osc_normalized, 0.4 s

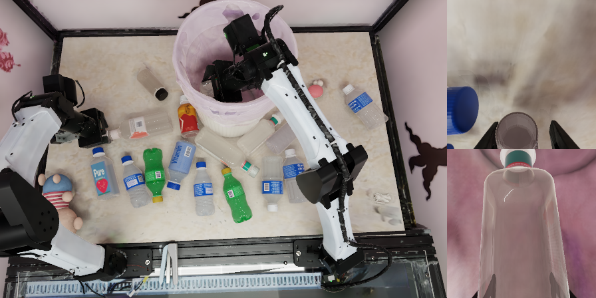R 446 26 159, 5 64 -77, -96 -17 -21, 53. L 379 352 35, 6 -9 -99, 97 22 4, 49. Camera 155 -2 759, 22 -1 -98, -4 -100 1

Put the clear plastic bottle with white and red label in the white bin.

[0.000, 0.003, 0.000, -0.004, -0.002, 0.001, 0.63, -0.004, -0.002, -0.003, -0.002, 0.002, -0.002, 0.05]
